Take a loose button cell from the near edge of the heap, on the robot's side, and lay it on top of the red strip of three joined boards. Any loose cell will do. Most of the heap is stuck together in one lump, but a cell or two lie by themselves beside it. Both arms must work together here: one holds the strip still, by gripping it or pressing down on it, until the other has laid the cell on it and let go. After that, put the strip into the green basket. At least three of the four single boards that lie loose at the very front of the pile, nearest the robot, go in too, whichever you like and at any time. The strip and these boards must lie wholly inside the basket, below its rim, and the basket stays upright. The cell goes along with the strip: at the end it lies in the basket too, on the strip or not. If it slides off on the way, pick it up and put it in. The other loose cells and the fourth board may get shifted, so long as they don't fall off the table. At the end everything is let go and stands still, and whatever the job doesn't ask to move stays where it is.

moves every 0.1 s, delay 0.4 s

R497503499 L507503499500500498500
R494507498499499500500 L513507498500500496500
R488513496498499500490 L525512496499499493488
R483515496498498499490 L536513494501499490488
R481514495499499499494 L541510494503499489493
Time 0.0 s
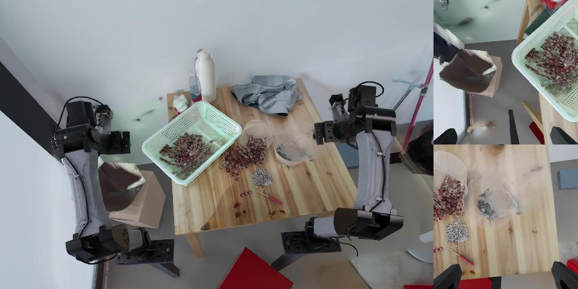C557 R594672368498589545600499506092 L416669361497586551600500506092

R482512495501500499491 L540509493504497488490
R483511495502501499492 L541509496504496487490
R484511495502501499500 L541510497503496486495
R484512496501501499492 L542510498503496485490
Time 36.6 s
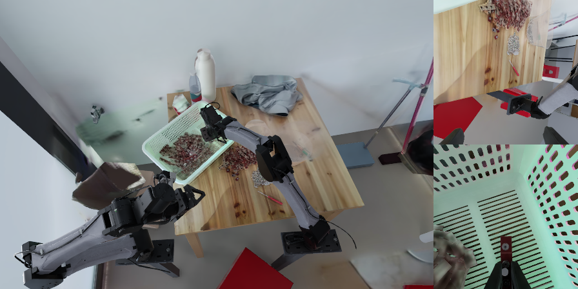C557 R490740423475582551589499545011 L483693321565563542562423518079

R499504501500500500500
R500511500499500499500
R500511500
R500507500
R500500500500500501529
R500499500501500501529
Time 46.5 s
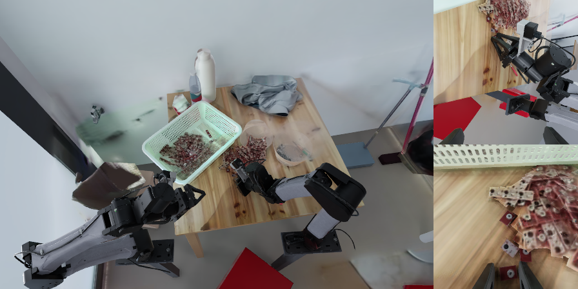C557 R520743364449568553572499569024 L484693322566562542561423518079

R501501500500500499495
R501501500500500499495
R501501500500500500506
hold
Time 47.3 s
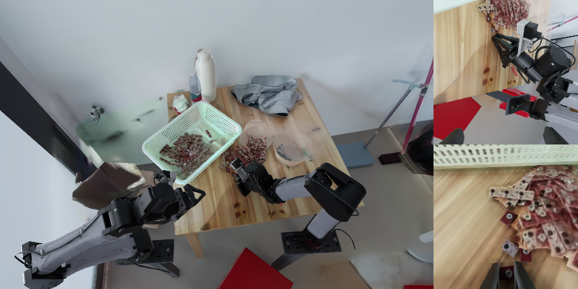C557 R520743364449568553572499570017 L484693322566562542561423518079

R499464503499500499500
R496448508
R488438519497500497500
R485438524496500496500
R485451525492499492500
R487460526490500490500
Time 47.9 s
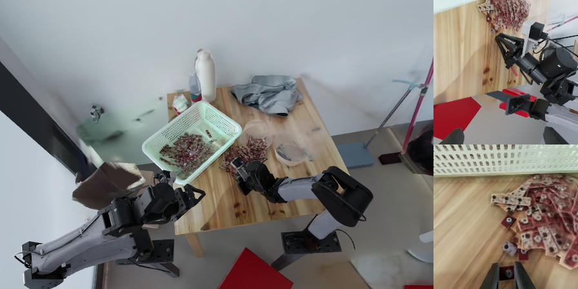C557 R519737364448566554572499570017 L484693322566562542561423518079

R487478527488500489500
R488495525487500488500
R490503524487499488500
R496508515489500490500
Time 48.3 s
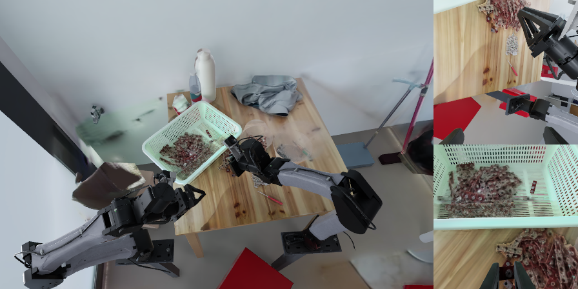C557 R510711374445562556571499571016 L484693322566562542561423518079

R493508518490500491500
R489510522490500491500
R482510532490499491500
R490513523491500492500
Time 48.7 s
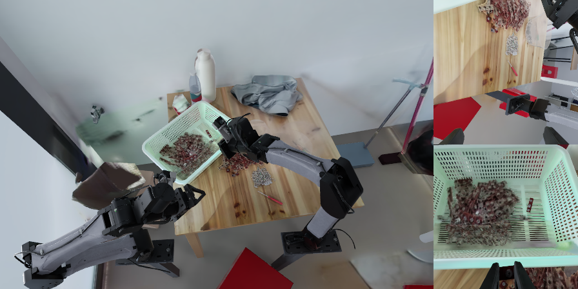C557 R502703385449568552570499571016 L484693322566562542561423518079

R494522519491500492500
R494528519491500492500
R487531527491500492500
R492528521492500493500
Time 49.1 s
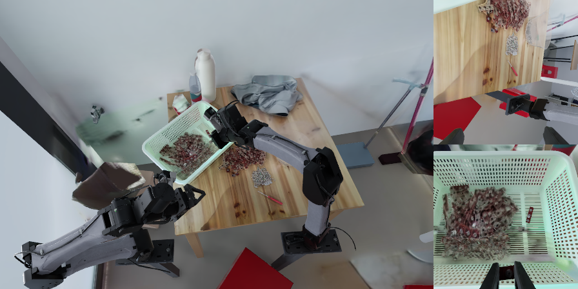C557 R495702394452573548570499572016 L484693322566562542561423518079

R496534515492500494500
R498538512493500494500
R494542518494500495500
R496537515495500496500
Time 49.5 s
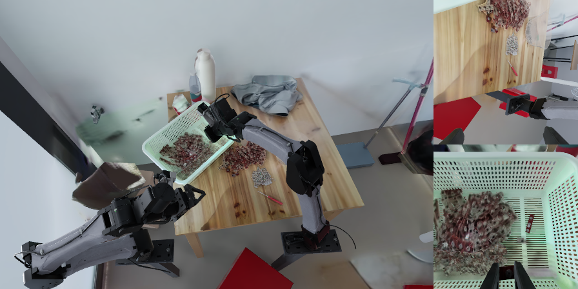C557 R490707402455577545569499572016 L484693322566562542561423518079

R497540515495501496500
R496539516496501497500
R492541520
R494535517
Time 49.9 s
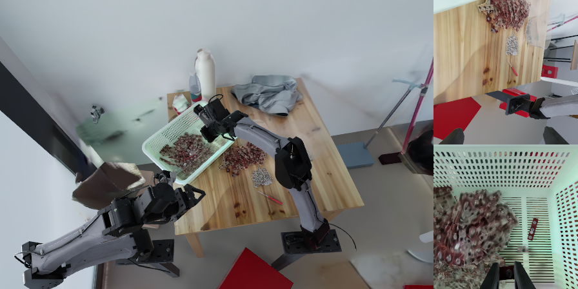C557 R487717406457580542569499573016 L484693322566562542561423518079

R494536518
R492535520
R492528521
R495526517
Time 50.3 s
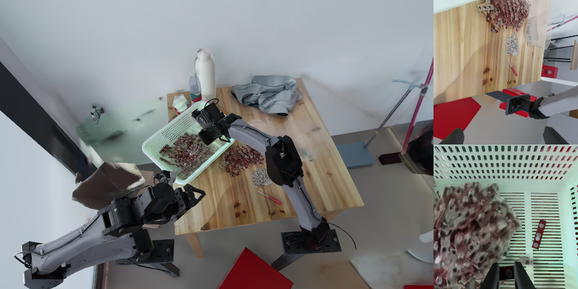C557 R485728409460583539569499573016 L484693322566562542561423518079

R499517511
R499508510
R500508507
R501508506
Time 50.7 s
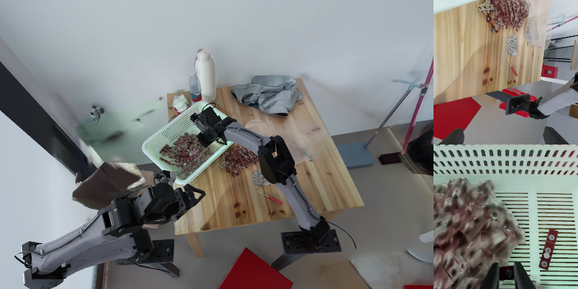C557 R482736412460583538569499573016 L484693322566562542561423518079

R501509506499500500514
R501510506499500499514
R502510506499501499508
R502510506
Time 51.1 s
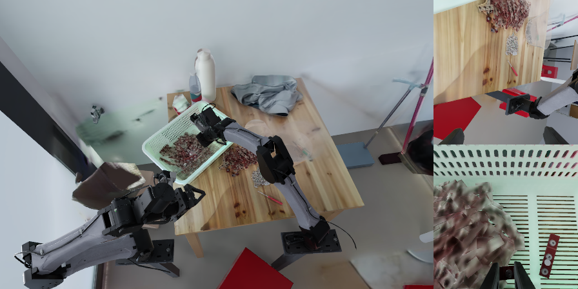C557 R482738414460583539569499572016 L484693322566562542561423518079

R502511505
R502511505
R504504503498502499500
R505497501499504500500
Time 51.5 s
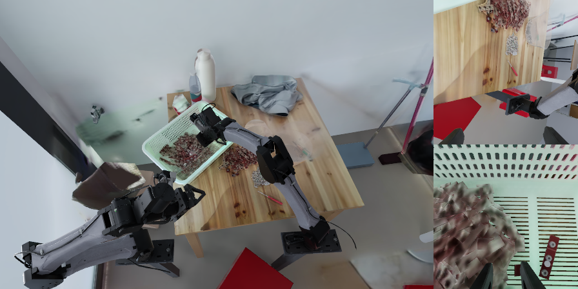C557 R481738414460583539569499573029 L484693322566562542561423518079

R510477494499508500500
R515456487500511500500
R522439478502517500500
R527421473505521501500
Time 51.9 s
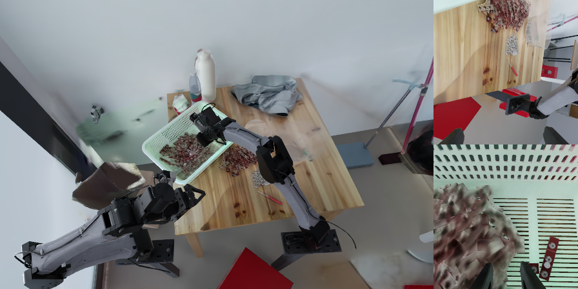C557 R481738414459582539569499573029 L484693322566562542561423518079

R520434478505517502500
R522447474505519501500
R530465470503523500500
R537478463502527498500
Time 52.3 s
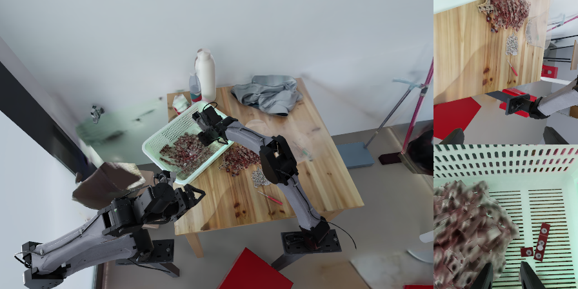C557 R485731411463583542574500567029 L484693322566562542561423518079

R535474463505528500500
R528472476506523502500
R530475478508524503500
R533480476508526503500
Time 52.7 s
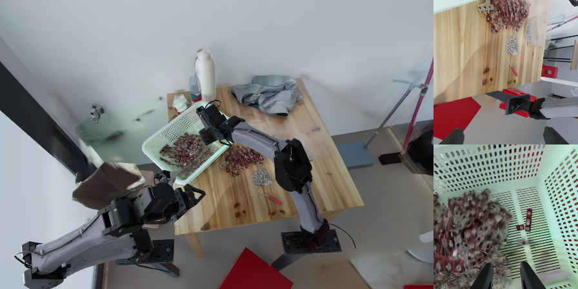C557 R488716404466580550582500557029 L484693322566562542561423518079

R530486480507523501500
R527484477508523502500
R531486475509526503500
R531489479508522502500
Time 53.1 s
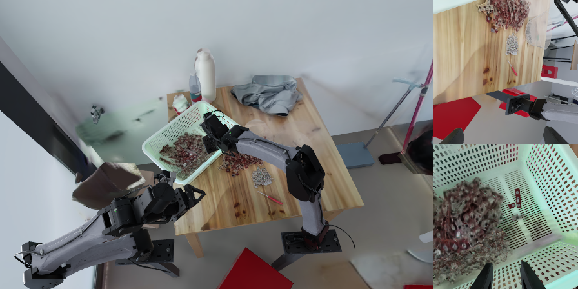C557 R496713392478579558592498538029 L484693322566562542561423518079

R531491477508523502500
R534495476509526502500
R532497480508522500500
R531507480507521499500
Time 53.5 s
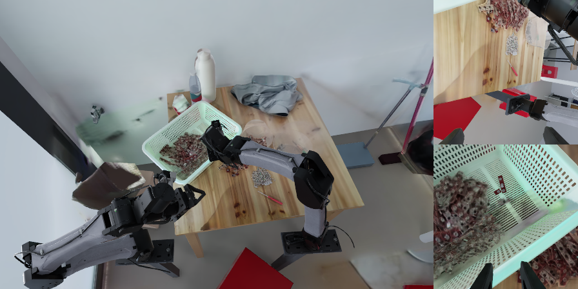C557 R501713383487576563598499521029 L484693322566562542561423518079

R532514483507522499500
R532517483507521499500
R527522487507519499500
R523526492507516499500
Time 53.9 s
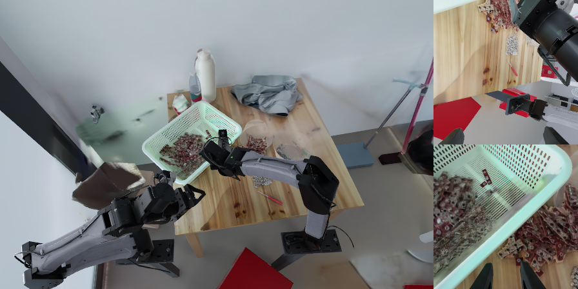C557 R505715375496573568600501505029 L484693322566562542561423518079

R520529496507515498500
R516528498507512497500
R513525499506509496500
R513520499506507496500
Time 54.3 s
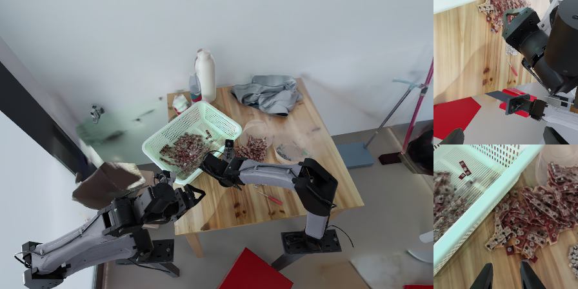C557 R511722370505572569599503489029 L484693322566562542561423518079

R513516499505506496500
R513514499505505495500
R513513499504504495500
R513512499504503494500
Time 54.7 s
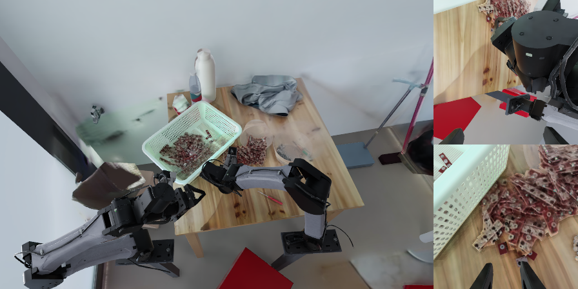C557 R512730369510571570598505482029 L484693322566562542561423518079

R513509499504503494500
R513509499504503493500
R513510498504503493500
R514511498503503493500
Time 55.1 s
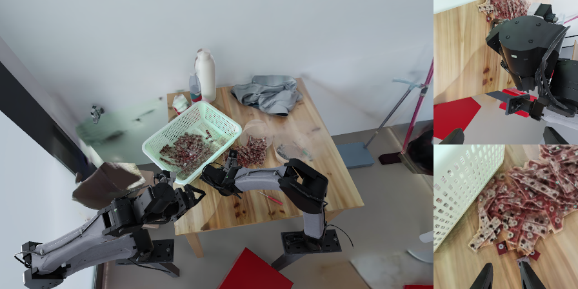C557 R513735369510570571598507479029 L484693322566562542561423518079

R515509498503503493500
R514506499503503493500
R514504499503503493500
R514504499503503493500
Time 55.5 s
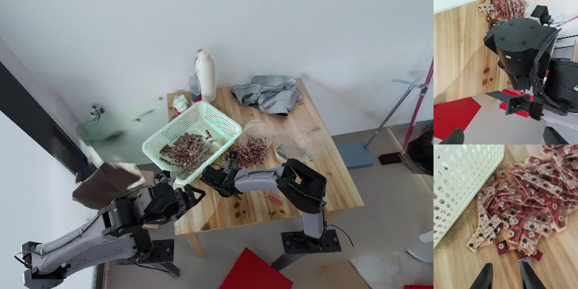C557 R512737368510570571598508479029 L484693322566562542561423518079

R514504499503503493500
R514504498503503493500
R515504499503503493500
R515504498503503493500
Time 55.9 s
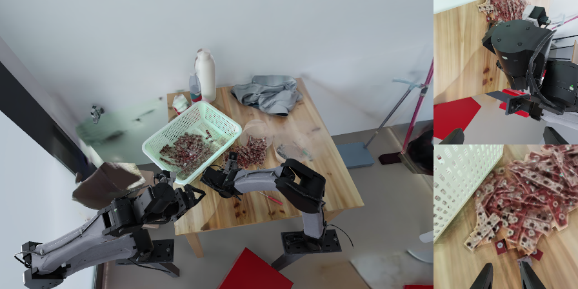C557 R512738368509570571598508479029 L484693322566562542561423518079

R515504498503503493500
R515504498503503492500
R514504499503503493500
R514504499503503493500
R514504499503503492500
R515504499503503492500
R515504499503503492500
R514503499503503493500
R514503499503503493500
R514502499503503493500
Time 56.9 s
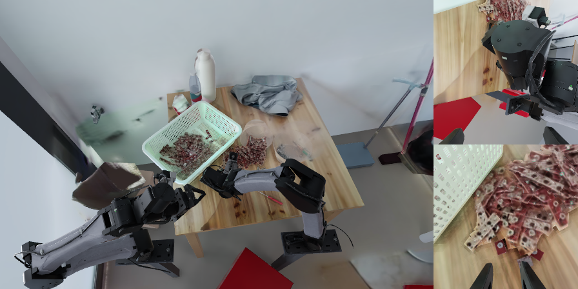C557 R512738368509570571597508479029 L484693322566562542561423518079

R514503499503503493500
R514503499503503493500
R514503499503503493500
R514503499503503493500
R514503499503503493500
R514503498502502493500
R511502498501501494500
R508501498501501495500
R506500499500501496500
R505501498500500496500
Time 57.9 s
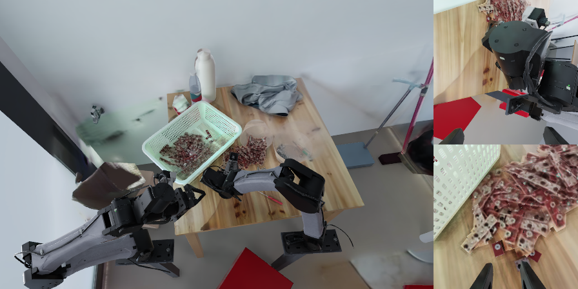C557 R514738369512568572597507478029 L484693322566562542561423518079

R505501498500500497500
R505500498500500497500
R505500498499500497500
R505500499
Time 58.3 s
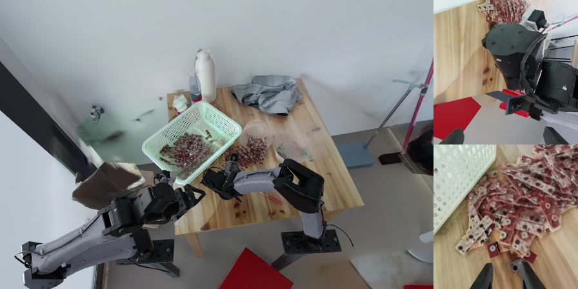C557 R515738369513567573597506477029 L484693322566562542561423518079

R504500499
R507501498499500496500
R510503498499500494500
R512504498499501493500
R511504498499500493500
R511503498498500494500
R508502498498500496500
R505502499499500498500
R505502499
R505502499
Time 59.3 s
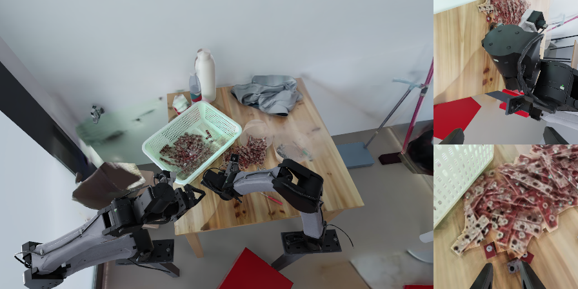C557 R515739368515567573597504477029 L484693322566562542561423518079

R504501499
R504501499
R504501499
R504501500
R503500500
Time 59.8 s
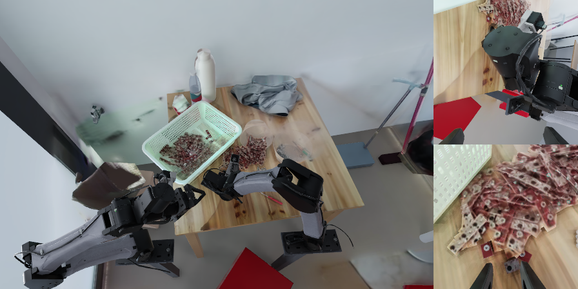C557 R516740368515567573597503477029 L484693322566562542561423518079

R503500500
R503500500
R503500500
R503500500
R503500500
R503500500
R503500500
R502500500
R502500500
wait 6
R502502498
R503504498
R503505498499500498500
R501505499
R500505500
R501506500499500498500
R501507500
R501508499499500498500
R501509499
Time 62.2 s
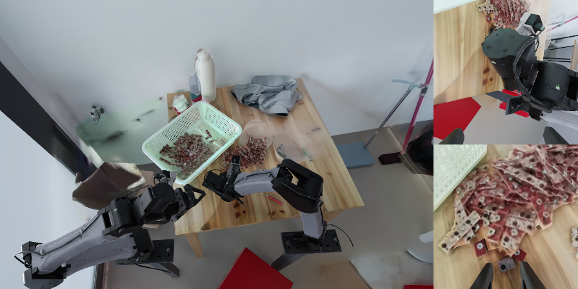C557 R517741367516567572597501477029 L484693322566562542561423518079

R501509500499500498500
R501509500499500498500
R501510499498500498500
R501512499498500497500
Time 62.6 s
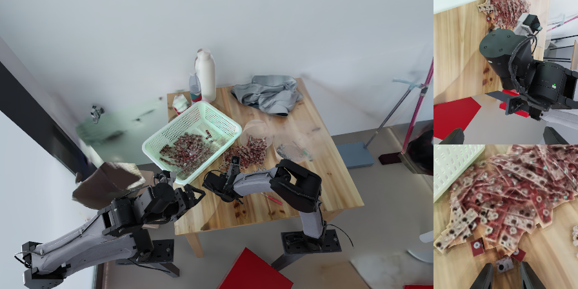C557 R518742367517567572597499477029 L484693322566562542561423518079

R500500500500500500500
R500500500
hold
hold
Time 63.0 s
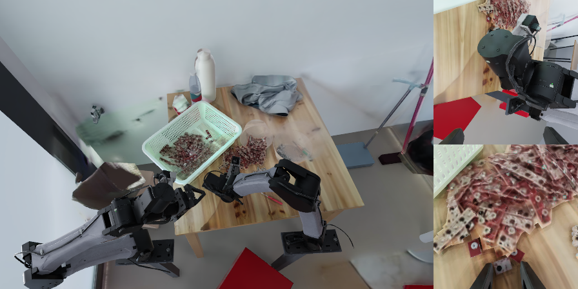C557 R518743367518567572597499477029 L484693322566562542561423518079

R497501500
R496501502
R496501502500500500495
R496501501499500500495
R495501501499499500492
R496501502499500500492
R496501501499500500492
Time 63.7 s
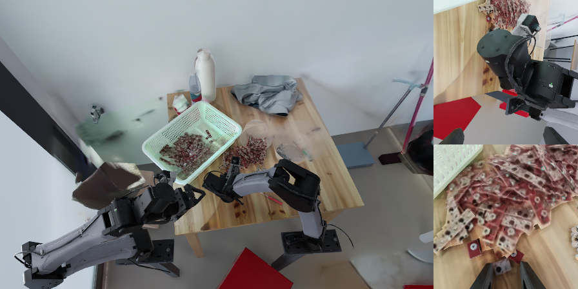C557 R518743367519566573597498477029 L484693322566562542561423518079

R495500501499500500492
R495500501499499500492
R496500501499500500495
R496501502499500500495
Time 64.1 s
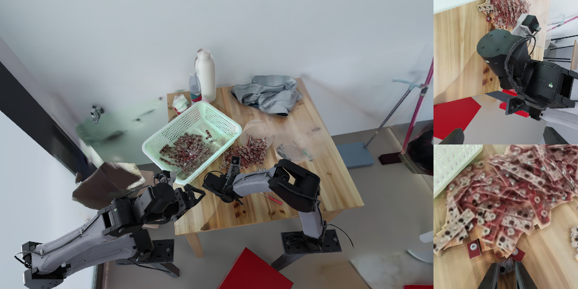C557 R518743367519566573597498477019 L484693322566562542561423518079

R495500502499500501506
R495500501
R495500501
R495500501
